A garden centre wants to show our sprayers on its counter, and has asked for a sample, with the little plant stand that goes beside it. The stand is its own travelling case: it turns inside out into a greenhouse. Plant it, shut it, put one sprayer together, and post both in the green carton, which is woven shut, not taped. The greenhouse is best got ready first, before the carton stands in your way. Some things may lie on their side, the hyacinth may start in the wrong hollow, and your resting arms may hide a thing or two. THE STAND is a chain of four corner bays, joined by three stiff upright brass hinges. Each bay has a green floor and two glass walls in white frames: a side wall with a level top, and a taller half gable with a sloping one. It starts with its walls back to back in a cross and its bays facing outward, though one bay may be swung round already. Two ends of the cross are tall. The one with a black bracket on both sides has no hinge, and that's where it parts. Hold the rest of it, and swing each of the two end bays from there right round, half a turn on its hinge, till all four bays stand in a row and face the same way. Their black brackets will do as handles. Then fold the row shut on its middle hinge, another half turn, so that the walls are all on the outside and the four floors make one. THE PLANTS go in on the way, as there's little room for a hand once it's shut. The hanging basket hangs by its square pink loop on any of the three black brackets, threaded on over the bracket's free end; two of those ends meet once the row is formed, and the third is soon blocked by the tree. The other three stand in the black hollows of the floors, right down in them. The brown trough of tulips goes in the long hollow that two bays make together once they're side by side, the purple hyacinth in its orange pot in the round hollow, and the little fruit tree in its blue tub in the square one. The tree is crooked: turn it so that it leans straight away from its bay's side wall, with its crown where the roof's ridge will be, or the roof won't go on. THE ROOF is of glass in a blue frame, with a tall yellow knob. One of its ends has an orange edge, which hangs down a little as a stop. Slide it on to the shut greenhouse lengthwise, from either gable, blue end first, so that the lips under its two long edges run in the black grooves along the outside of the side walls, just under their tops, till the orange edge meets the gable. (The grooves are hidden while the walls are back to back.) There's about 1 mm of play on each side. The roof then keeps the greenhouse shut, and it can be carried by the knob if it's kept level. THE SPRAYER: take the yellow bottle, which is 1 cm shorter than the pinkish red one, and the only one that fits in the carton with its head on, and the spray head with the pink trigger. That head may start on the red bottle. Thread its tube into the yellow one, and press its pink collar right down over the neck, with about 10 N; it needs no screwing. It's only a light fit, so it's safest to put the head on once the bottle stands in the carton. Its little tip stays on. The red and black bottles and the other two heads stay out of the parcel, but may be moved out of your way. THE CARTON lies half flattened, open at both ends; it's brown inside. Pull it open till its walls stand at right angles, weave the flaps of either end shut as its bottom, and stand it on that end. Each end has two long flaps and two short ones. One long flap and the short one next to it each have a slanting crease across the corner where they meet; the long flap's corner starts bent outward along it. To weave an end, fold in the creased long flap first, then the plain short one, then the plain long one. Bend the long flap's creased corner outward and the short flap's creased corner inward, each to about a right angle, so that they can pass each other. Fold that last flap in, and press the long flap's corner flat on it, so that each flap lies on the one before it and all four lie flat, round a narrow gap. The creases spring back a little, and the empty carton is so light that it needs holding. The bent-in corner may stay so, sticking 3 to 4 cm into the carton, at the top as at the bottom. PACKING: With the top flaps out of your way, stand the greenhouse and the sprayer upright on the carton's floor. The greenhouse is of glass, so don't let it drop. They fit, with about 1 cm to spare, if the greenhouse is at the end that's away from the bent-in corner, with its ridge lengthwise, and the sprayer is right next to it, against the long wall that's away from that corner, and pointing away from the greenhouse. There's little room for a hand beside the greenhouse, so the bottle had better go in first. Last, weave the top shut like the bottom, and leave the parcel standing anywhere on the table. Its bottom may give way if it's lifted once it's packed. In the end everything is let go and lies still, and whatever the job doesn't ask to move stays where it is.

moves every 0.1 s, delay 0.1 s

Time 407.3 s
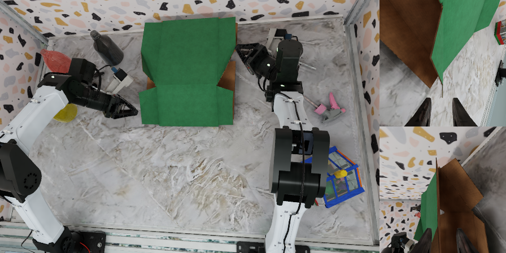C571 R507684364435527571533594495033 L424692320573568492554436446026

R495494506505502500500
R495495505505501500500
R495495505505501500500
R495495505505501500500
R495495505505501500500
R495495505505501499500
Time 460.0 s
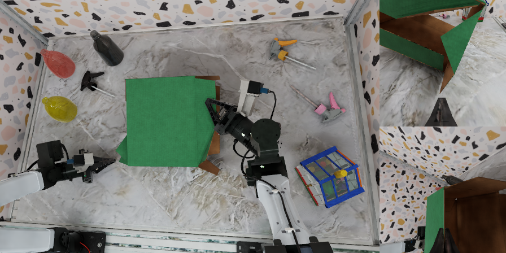C571 R485659313428506569536588531003 L407699279593526524525502403000

L537503488498503499500
L527497510
L514491531501496501500
L508489540500495501500
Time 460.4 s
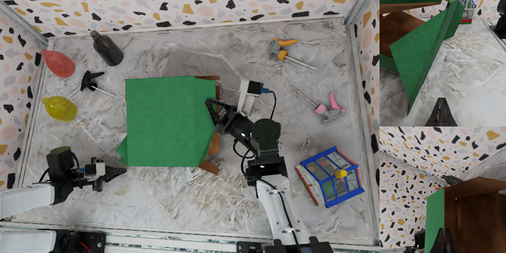C571 R485659313428506569536588531003 L417698276595524519519502402000

L507491542498496501500
L513493536496496501500
L520494529495497501500
L525494519495497501500
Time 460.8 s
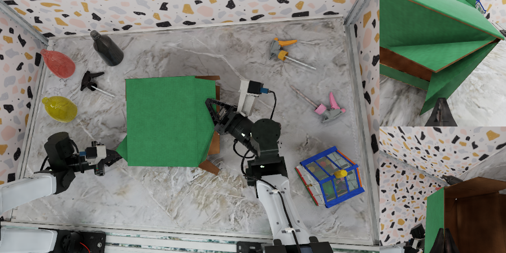C571 R485659313428506569536588530003 L421693287595523520520503402000

L527493514496497501500
L519496510498497501500
L511497508499497501500
L497497506
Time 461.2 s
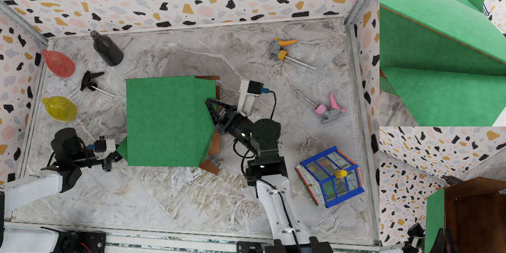C571 R485659313428506569536588531003 L426691289595525520521499402000

L490496505
L485496504
L485498502
L488501498
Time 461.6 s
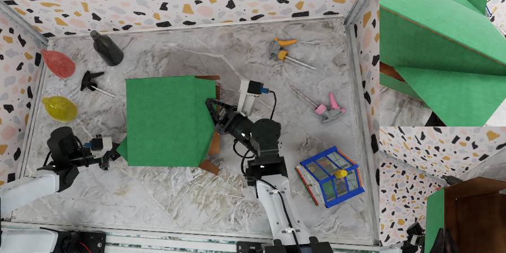C571 R485659313428506569536588531003 L423689291594525523523501403000

L491502496
L492501496
L492500497
L492501498
